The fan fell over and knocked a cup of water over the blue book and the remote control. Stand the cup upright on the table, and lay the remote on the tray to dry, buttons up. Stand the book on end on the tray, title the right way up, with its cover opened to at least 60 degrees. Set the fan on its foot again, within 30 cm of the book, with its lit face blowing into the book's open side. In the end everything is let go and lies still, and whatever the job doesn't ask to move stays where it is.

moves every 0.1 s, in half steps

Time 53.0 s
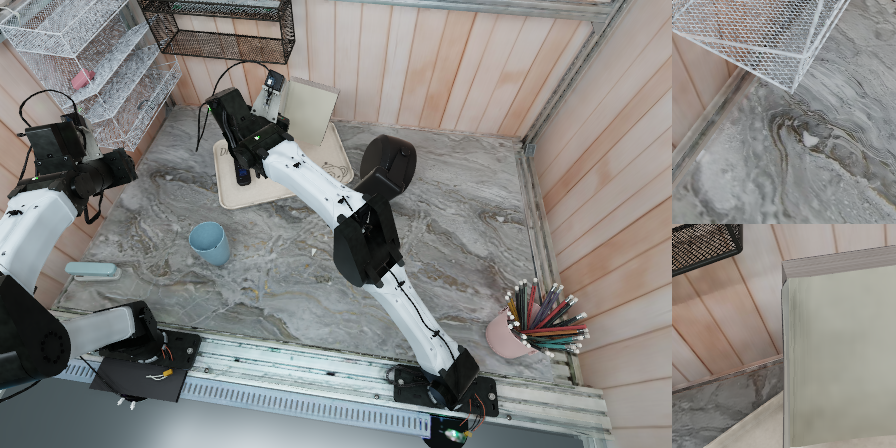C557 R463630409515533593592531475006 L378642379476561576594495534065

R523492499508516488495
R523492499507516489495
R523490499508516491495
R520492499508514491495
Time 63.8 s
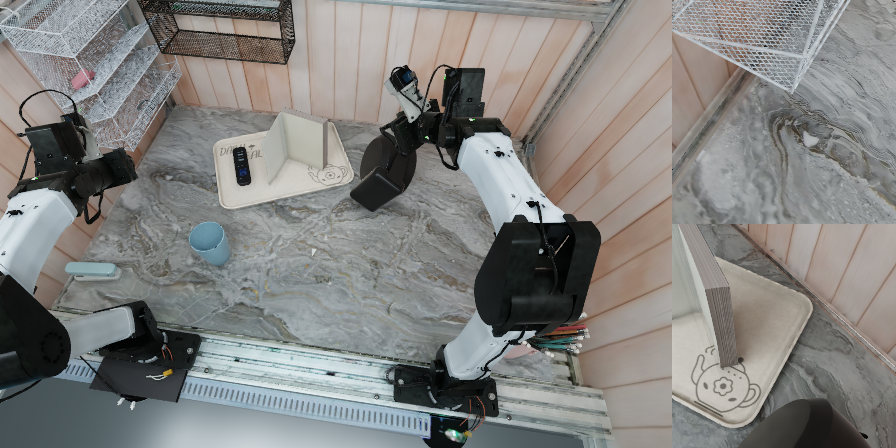C557 R529625394446552566573489568047 L378642379476561576594495534065

R541526484487448498500
R549528480486448499500
R546532474486448499500
R543530477486450502500
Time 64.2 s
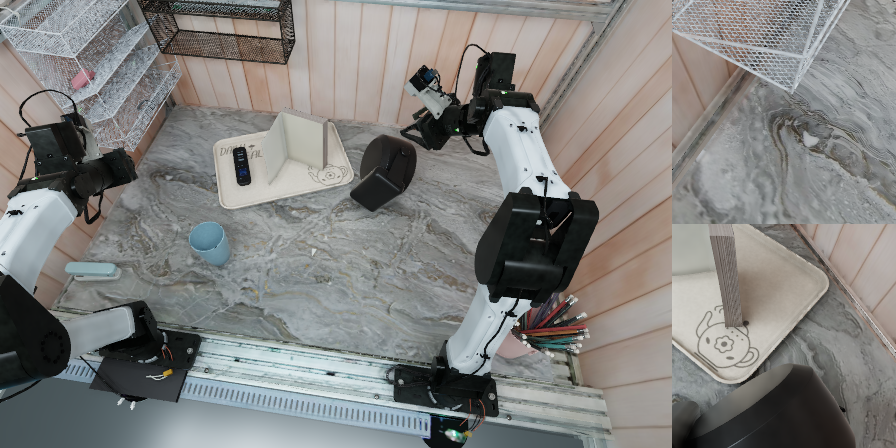C557 R540628396438558553558489580047 L378642379476561576594495534065

R538536471485456504500
R525536468487462506500
R513532468489466509500
R508524472491472511500
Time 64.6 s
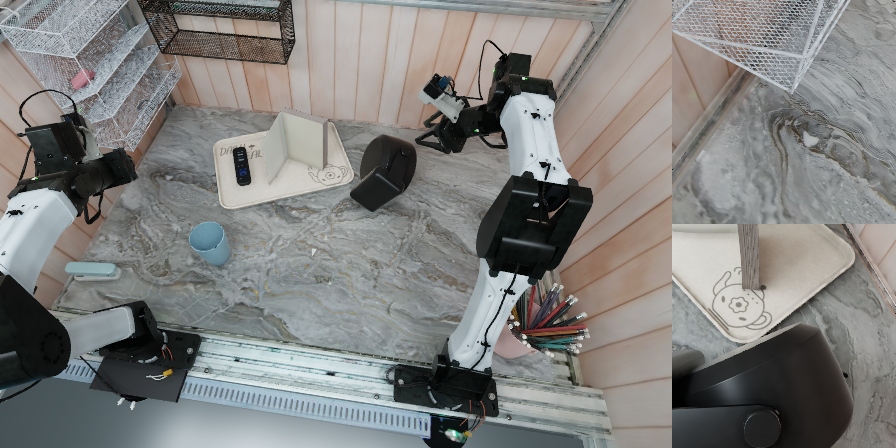C557 R547633395434563541546490588048 L378642379476561576594495534065

R506518476492478512500
R506514482492482512500
R506512485493484514500
R505512488493486514500
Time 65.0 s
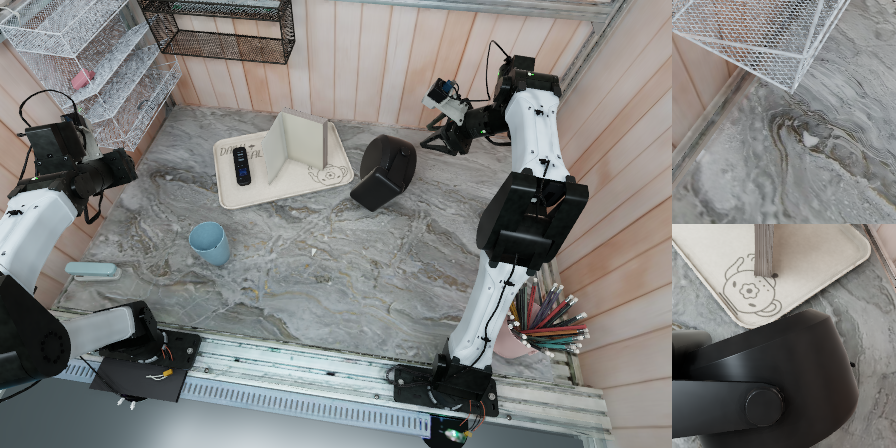C557 R549634394432564536539490591048 L378642379476561576594495534065

R507514486492486515500
R504512486492488515500
R498508488492490515500
R494506487493494516500
